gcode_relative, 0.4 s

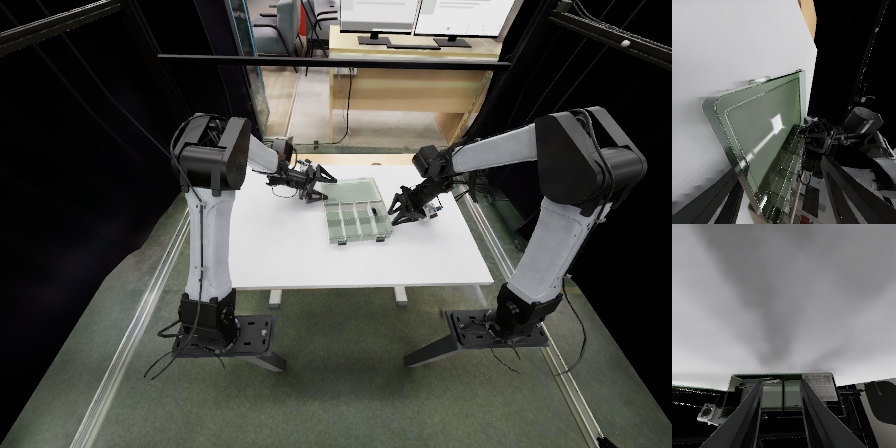R 326 -126 25, -3 53 -84, -100 -7 -1, 40. L 437 75 44, 4 -92 -40, 6 -40 92, 76. Camera -109 81 571, 60 -4 -80, -3 -100 2

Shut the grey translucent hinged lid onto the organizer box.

T1 G91 G1 X0.6 Y-1.8 Z-0.1 A0.0 B0.0 C0.0 S37.0
T2 G91 G1 X34.6 Y6.0 Z23.3 A-4.7 B1.1 C0.5 S90.0
